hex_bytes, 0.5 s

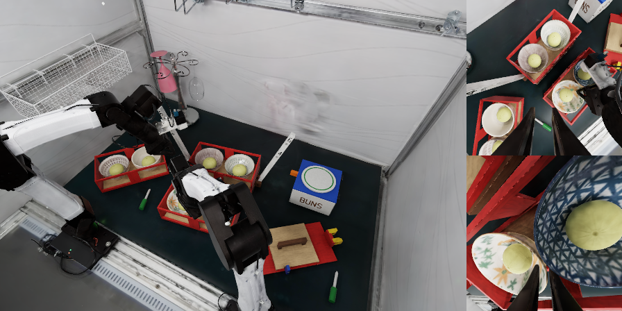R -132 756 453, -8 97 21, 64 21 -73, 18. L -204 594 577, 46 86 20, 41 -1 -91, 26. Camera 817, 0 73 68, 100 0 0

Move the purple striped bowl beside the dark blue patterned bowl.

8057E57777F47F180CFFF800800800800800800B95
